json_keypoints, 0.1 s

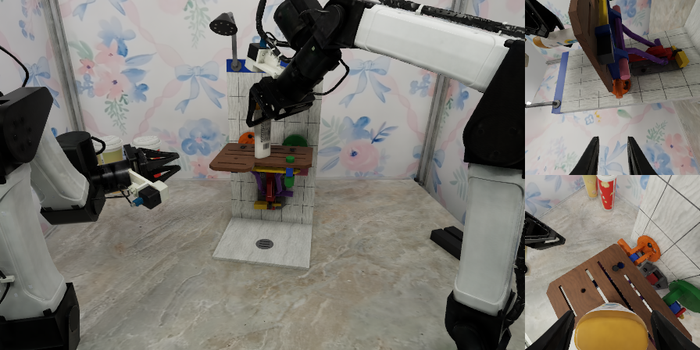R 328 -4 329, 50 49 -71, 70 -71 1, 71. L 347 194 225, 48 -88 6, 19 3 -98, 25. Camera -317 18 484, 92 -2 -40, -2 -100 1
{"right": {"points": [268.1, -63.1, 415.0, 296.2, 28.2, 329.1, 360.3, -36.8, 329.6]}, "left": {"points": [289.5, 298.9, 217.6, 350.9, 194.4, 202.9, 342.3, 192.9, 247.3]}}

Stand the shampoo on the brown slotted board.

{"right": {"points": [242.2, -91.1, 451.3, 269.9, 0.5, 365.6, 334.7, -64.8, 366.1]}, "left": {"points": [289.6, 298.9, 217.4, 351.1, 194.5, 203.2, 342.6, 192.9, 246.6]}}
